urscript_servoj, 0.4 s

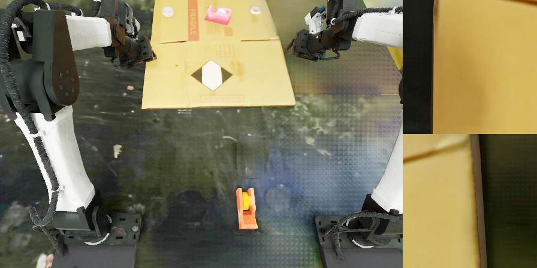R joints 3 129 99 -26 -15 12, 557 -241 68, 52 29 -80, 1 -94 -33, 46. L joints -1 123 87 -20 16 -15, 524 252 56, 52 -29 -81, 5 -93 36, 46. Camera -38 75 596, 46 -1 -89, 1 -100 2
servoj([0.0460, 2.2583, 1.7224, -0.4485, -0.2650, 0.2175]) # right
rq_move(130) # right
servoj([-0.0247, 2.1534, 1.5149, -0.3562, 0.2772, -0.2571]) # left
rq_move(129) # left

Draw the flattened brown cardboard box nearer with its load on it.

servoj([0.0543, 2.2752, 1.7407, -0.4255, -0.2885, 0.2224]) # right
rq_move(133) # right
servoj([-0.0109, 2.1527, 1.5498, -0.3510, 0.2735, -0.2543]) # left
rq_move(132) # left
